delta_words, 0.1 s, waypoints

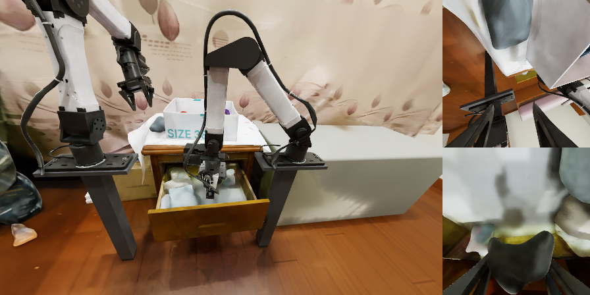R -9 451 538, 0 88 48, -100 -1 1, 68. L -288 169 589, 31 88 -36, 95 -32 3, 59. Camera 548, 3 49 87, 100 -7 0

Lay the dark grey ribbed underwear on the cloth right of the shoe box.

R right 15 up 40 near 47 tipnear 12 cw 8 tipleft 3 close 4 L right 0 tipaway 0 open 1
